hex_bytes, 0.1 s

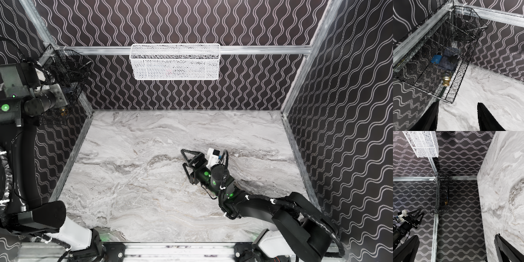R -46 683 412, -72 4 70, 1 100 -4, 93. L -471 450 516, -33 52 79, 92 0 38, 50. Camera 892, 0 78 63, 100 0 0

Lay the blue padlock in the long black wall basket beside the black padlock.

done
